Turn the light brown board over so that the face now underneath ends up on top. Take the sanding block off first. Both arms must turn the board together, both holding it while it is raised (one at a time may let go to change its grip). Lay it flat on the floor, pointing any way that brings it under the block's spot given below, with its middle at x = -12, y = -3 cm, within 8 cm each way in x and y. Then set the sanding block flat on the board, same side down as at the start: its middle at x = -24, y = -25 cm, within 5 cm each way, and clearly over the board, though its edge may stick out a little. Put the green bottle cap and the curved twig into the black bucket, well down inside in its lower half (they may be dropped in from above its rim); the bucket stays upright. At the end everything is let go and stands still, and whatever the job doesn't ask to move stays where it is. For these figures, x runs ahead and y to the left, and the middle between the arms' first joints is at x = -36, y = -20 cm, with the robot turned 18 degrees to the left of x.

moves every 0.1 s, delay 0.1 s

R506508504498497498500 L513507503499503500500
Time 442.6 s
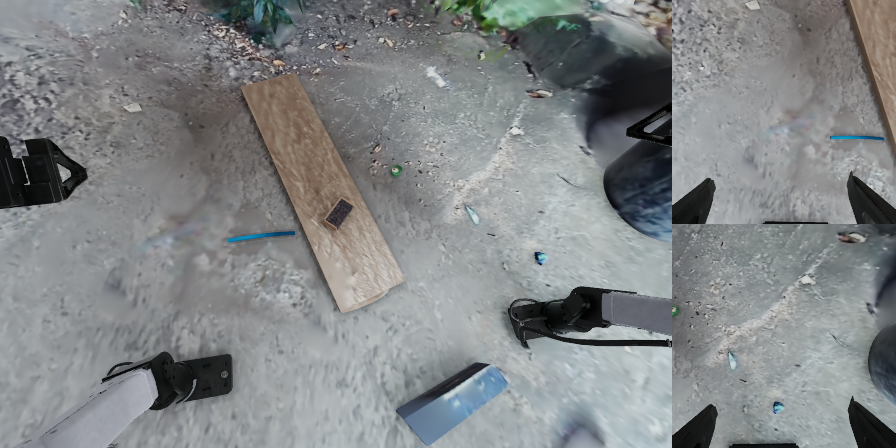C569 R638581328494589546599500514092 L417580287492587549599500516092

R511516508495494495500 L526515505499506500500
R511516508495494495500 L524513505499505501500
R513518509495492494495 L524510503501504502500
R515518509495491493495 L527509504503504503500
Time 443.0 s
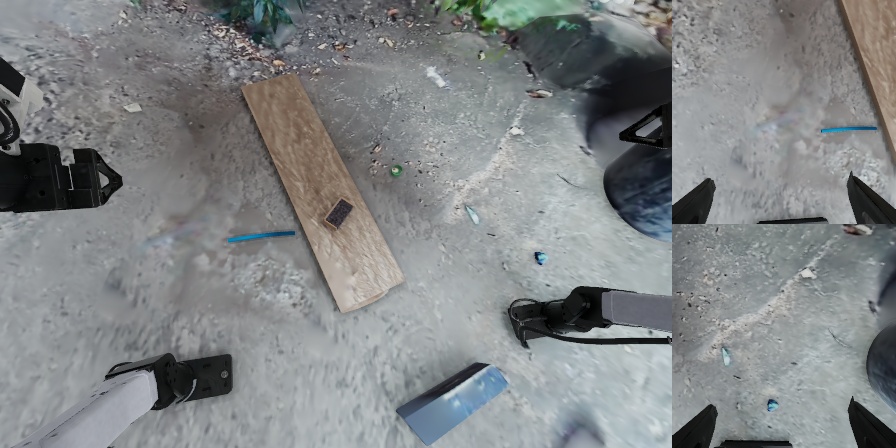C569 R640585330495591541598498518091 L424586289497589546600499508092

R518520511494490492493 L533513504502505502500
R514517509495491494495 L522508503502502502500
R515517508495491493493 L521508504501502502495
R516518508495490493495 L524510506502503502495
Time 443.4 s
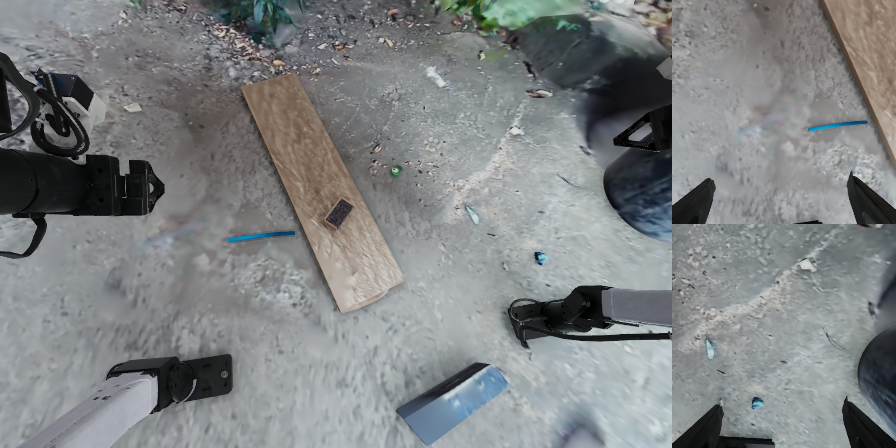C569 R643591333497594535596493527081 L435592291500589545600500500090

R519522510494489492500 L531514507501505502500
R515519508494492494500 L521510504501503501500
R516519507494491493495 L522510505501503501495
R517519507494490493495 L526514508501504502495
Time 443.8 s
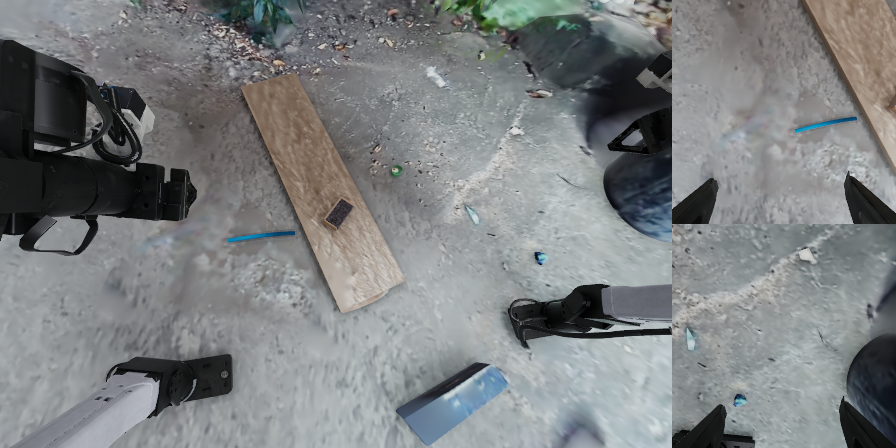C569 R647598336499596528593490536076 L445597293503590544600500492086

R520523508493489492500 L533519509500506502500
R516519506494491494500 L522515507499503502500
R516519505494491494495 L522515507499503502500
R518520506494491494495 L526515509500504501500
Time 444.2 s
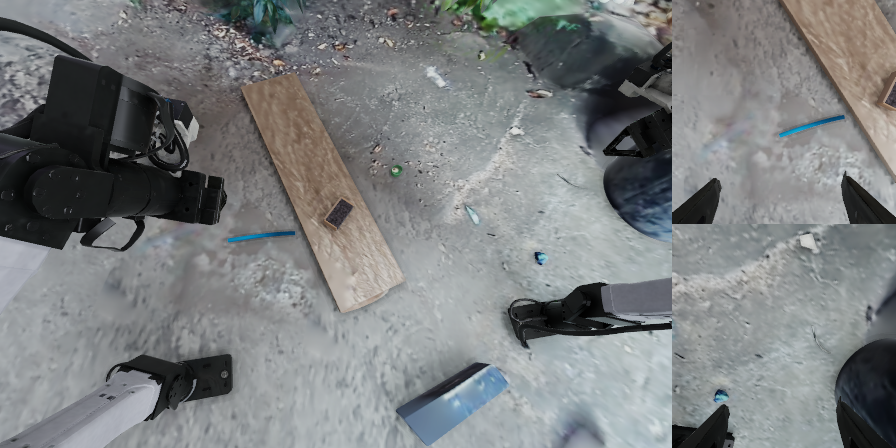C569 R651604339503597522588487545072 L454602295506590542599501484084

R520524506492489493495 L533520510500506501500
R516520504493491495500 L523516507500504502500
R516520503493491495493 L524516507499504502495
R518520504493490494494 L527516509500504502495
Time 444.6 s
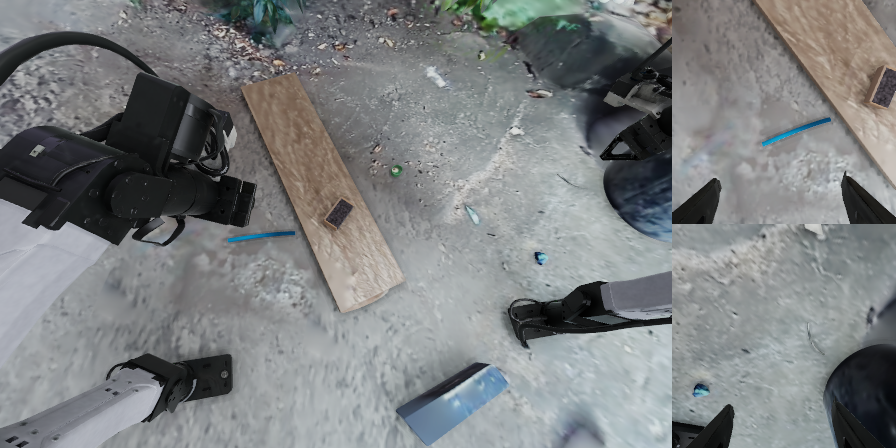C569 R655610340505598517584487553066 L463607297509591540597501477083

R520525505492489494500 L534520510500506501500
R516520503493491495500 L524515507500504501500
R516520502493491495495 L524515506500504502500
R518521503493490495495 L528516509500505501500
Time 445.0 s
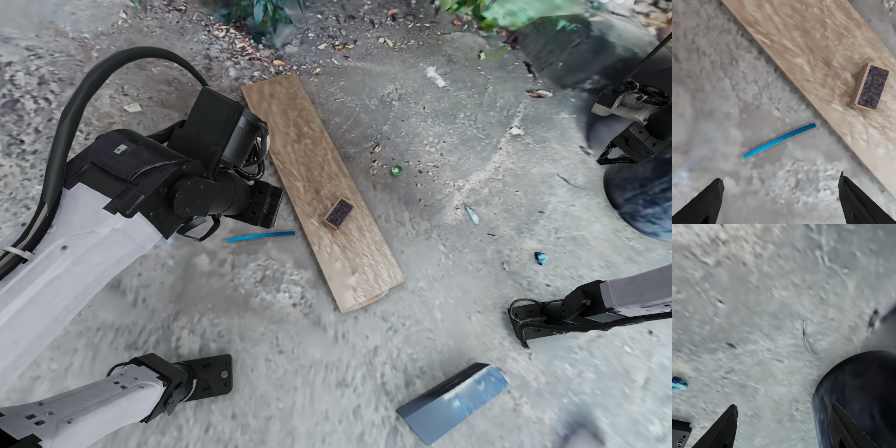C569 R659617342509599510577486562060 L474613299511592538595501470080

R520526503491489495500 L535520510500507501500
R516522501492491496500 L525514508500505501500
R516521501492491495495 L527511508501505501495
R518521502492490495495 L532510511501506500495
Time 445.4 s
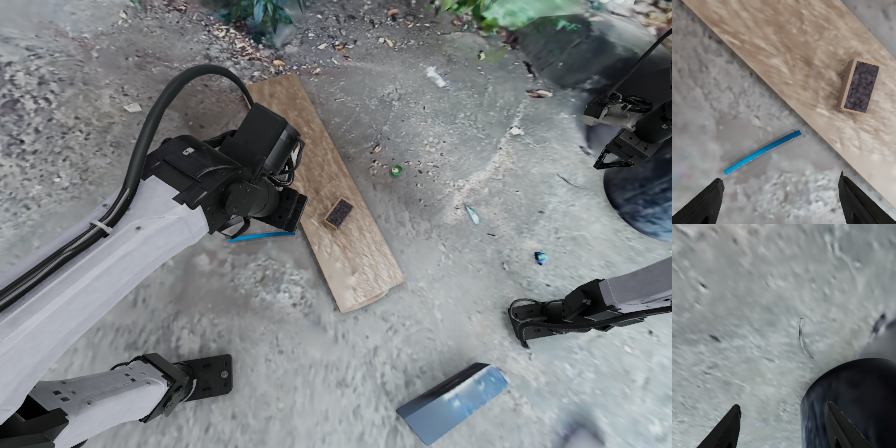C569 R663624343513599504571488570055 L482621300512593534593502463077

R521525502491489495500 L540513514501508499500
R517520501493491496500 L531505514502505499500
R517518501493491496495 L532503513503506498500
R518520501492490496495 L538503515503507497500
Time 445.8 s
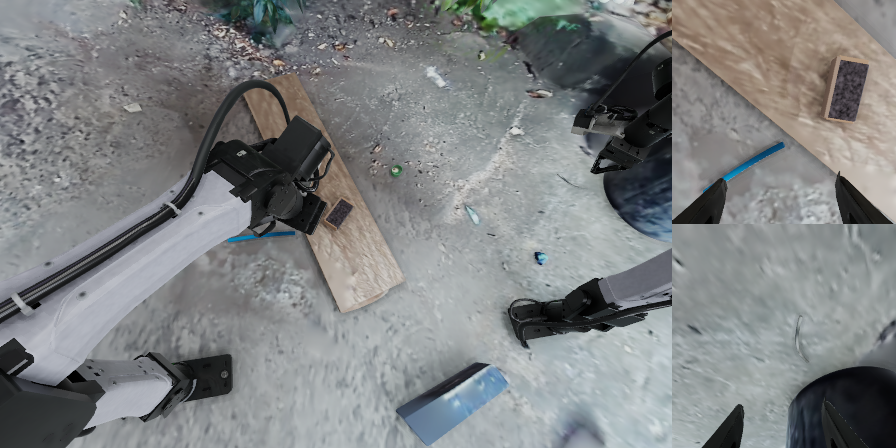C569 R667630344516599498565491576052 L490627302512595530590502457075

R520525501491490496495 L542507515503508497500
R518519502493491496500 L534506512502507498500
R516514501494492496493 L530503510502507498495
R514511502495492496494 L529499512503506497495
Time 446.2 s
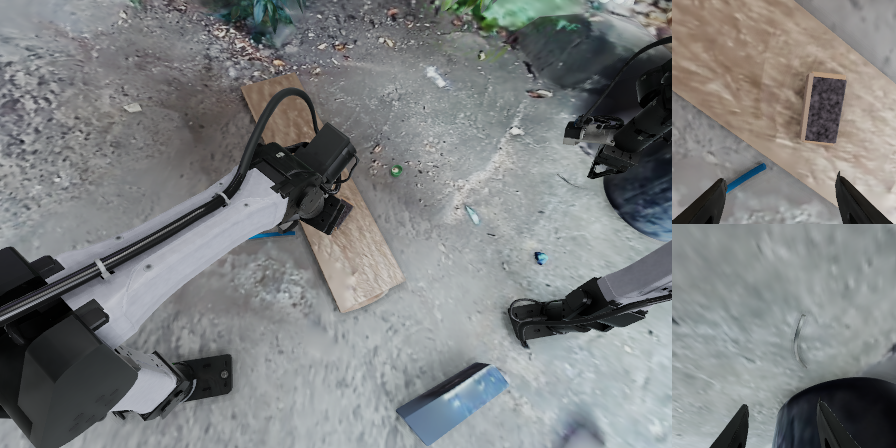C569 R670637344519598492558496582045 L499633304513595528587503452074

R514512502495493497500 L529499511503506496500
R513511502496494497500 L527500510502506497500
R512509502497495498500 L524498509502506497500
R511506502497496498500 L522496509502505497500
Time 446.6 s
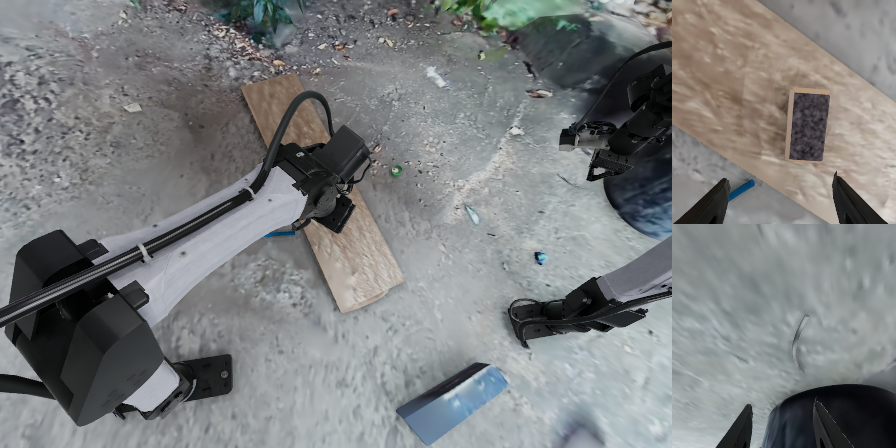C569 R673641344522597488552498586041 L505636306514595527585502448071

R510506502497497498500 L519496508502505497500
R510506503498497498500 L519496507503504497500
R510504504499497498500 L518497506502504497500
R510504504499497498500 L519496507502504497500
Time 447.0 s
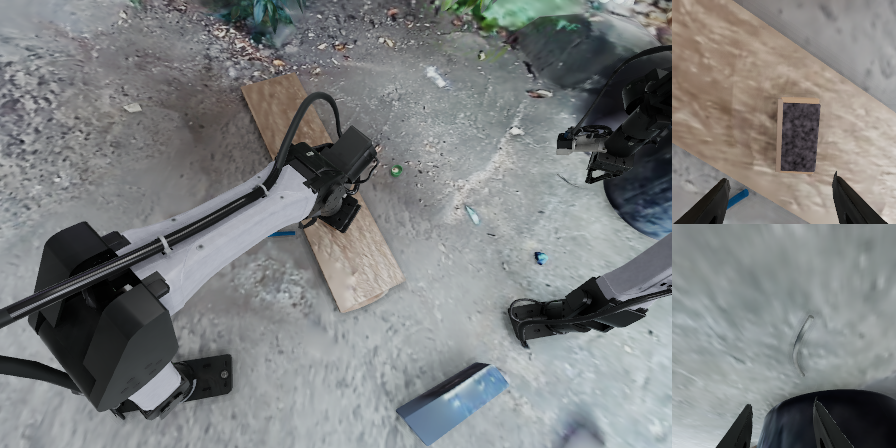C569 R674643344523596486549501587041 L508637307515595526584502446071

R509503503 L517495508503504497500
R508502503 L515494507503503497500
R508500504 L513493506503503497500
R507500504 L512492507503503497500
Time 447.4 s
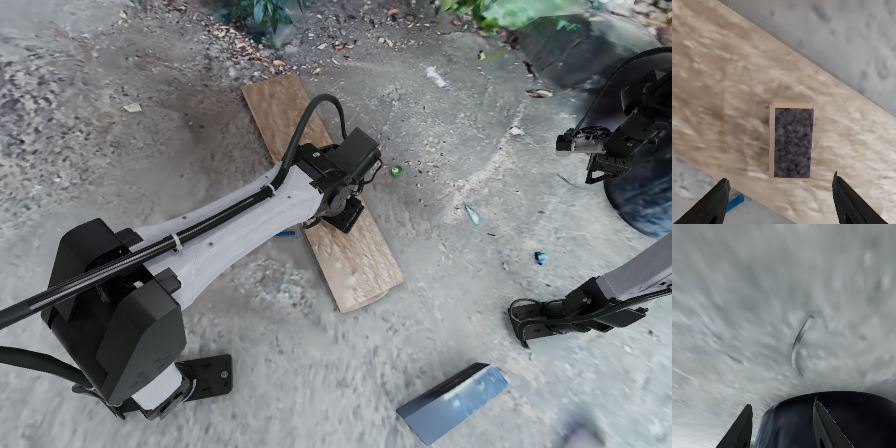C569 R674644344524596485548502588041 L509638307515595526583502445071

R506499504 L512492507503502497500
R504498503 L512492507503502496500
R502498503 L509494505502502497500
L505497502
